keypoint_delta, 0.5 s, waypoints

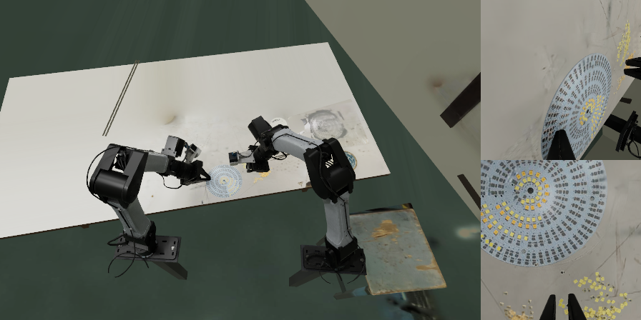R 50 979 495, -37 93 -5, -13 0 99, 13. L -107 987 459, 71 70 7, 70 -72 1, 0. Camera 1000, 1 88 48, 100 -2 0

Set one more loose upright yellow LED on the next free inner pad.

R500506502501500500502501492 L501499499502499500495505500
